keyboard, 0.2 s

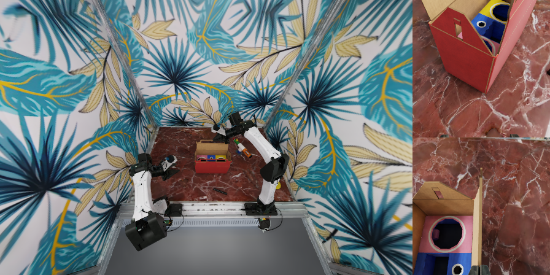R 66 607 470, -79 61 2, 0 -4 100, 2. L -175 676 301, 71 56 42, 51 0 -86, 44. Camera 890, 1 78 63, 100 -2 0

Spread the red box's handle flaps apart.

R> x2 L> x1
